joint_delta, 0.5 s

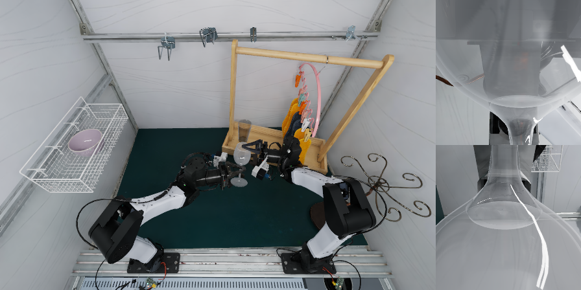R joints 13 96 53 42 -67 -89, 362 -61 257, 18 98 0, 1 0 100, 68. L joints -39 85 44 38 41 -91, 259 -45 257, 18 -98 -2, 4 -2 100, 45. Camera -130 40 866, 66 1 -75, 0 -100 -1

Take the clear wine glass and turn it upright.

R500500500500499500493 L501500497509500496482
